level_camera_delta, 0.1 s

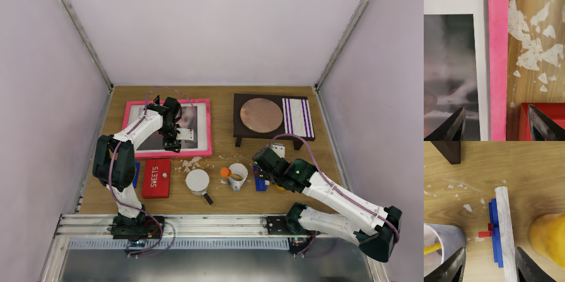R 207 797 356, -3 84 55, 99 10 -10, 34. L -147 862 487, 17 98 2, 6 1 -100, 44. Camera 950, 0 86 51, 100 0 0

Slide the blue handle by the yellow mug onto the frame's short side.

R513509484493488488499 L500500500500500500501
